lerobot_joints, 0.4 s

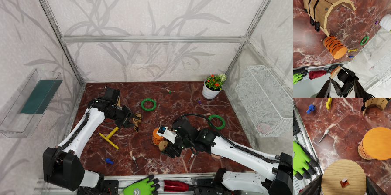R joints 50 69 49 -37 -15 -4, 161 -39 136, 14 57 -81, 88 -45 -17, 66. L joints -16 82 72 -59 40 -63, 268 116 209, 9 -70 -71, 60 -53 60, 37. Camera -124 66 885, 63 -1 -78, -1 -100 1
{"right_j1.pos": 50.1, "right_j2.pos": 69.3, "right_j3.pos": 49.2, "right_j4.pos": -37.1, "right_j5.pos": -14.8, "right_j6.pos": -3.9, "right_grip.pos": 71, "left_j1.pos": -15.6, "left_j2.pos": 82.0, "left_j3.pos": 72.2, "left_j4.pos": -58.9, "left_j5.pos": 39.8, "left_j6.pos": -62.9, "left_grip.pos": 39}

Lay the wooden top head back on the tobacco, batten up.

{"right_j1.pos": 40.2, "right_j2.pos": 66.4, "right_j3.pos": 48.7, "right_j4.pos": -32.6, "right_j5.pos": -35.3, "right_j6.pos": 5.5, "right_grip.pos": 63, "left_j1.pos": -19.7, "left_j2.pos": 64.6, "left_j3.pos": 55.4, "left_j4.pos": -36.7, "left_j5.pos": 37.1, "left_j6.pos": -57.4, "left_grip.pos": 39}
